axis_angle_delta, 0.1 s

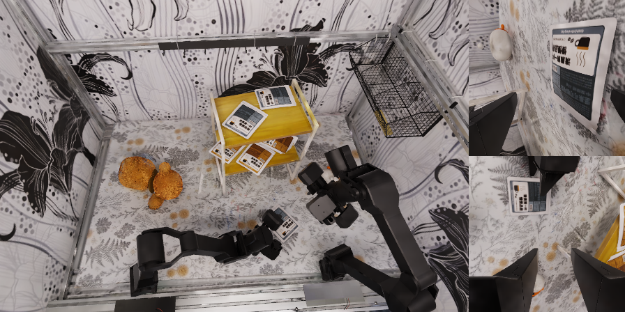R 168 -227 253, 29 23 -93, 72 59 37, 31. L 156 -130 47, 52 -66 -54, -34 41 -84, 86. Camera -117 23 971, 52 -3 -85, -6 -100 0

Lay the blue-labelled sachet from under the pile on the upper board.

right gripper: 3.1
left position: 0.3 -0.4 0.0; rotation: 0.26 -0.08 -0.96 0.1; gripper: 8.6
